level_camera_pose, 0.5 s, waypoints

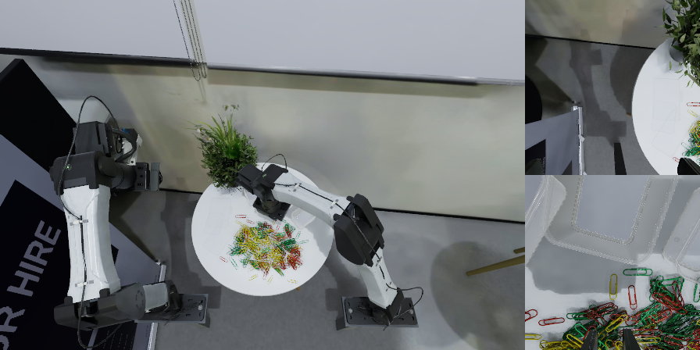R 21 847 387, 8 99 12, 87 -1 -49, 19. L -327 617 383, 2 88 47, 100 -2 0, 92. Camera 924, -2 84 54, 100 2 0
R505712347508599512587499451019 L418654346502588547600498500092

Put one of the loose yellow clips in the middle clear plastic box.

R506719347507599508585498448018
